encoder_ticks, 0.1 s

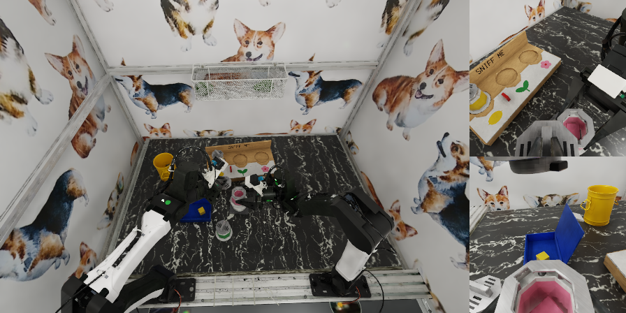R joints 36 101 45 39 -50 -13, 293 39 146, 9 98 -18, 100 -10 -1, 54. L joints -29 63 54 -21 17 12, 294 96 251, 60 -63 -48, -74 -67 -5, 8. Camera -119 58 878, 64 -1 -77, -3 -100 -1
2460,3201,2564,2495,1476,1901,54,1717,2760,2660,1812,2240,2185,8

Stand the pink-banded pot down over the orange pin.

2455,3202,2574,2489,1461,1894,42,1921,2885,2727,1663,2533,2468,0
